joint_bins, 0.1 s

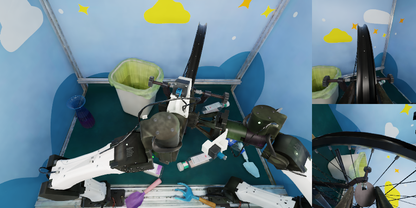R joints 44 52 81 -42 -19 -88, 168 -78 431, 45 86 -24, 22 15 96, 32. L joints -83 82 107 -16 -60 3, 191 -18 552, 92 -38 6, -39 -92 8, 29. Camera -101 86 870, 61 -4 -79, -3 -100 3

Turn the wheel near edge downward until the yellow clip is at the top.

128 128 128 128 128 128 78 119 117 99 155 122 138 73
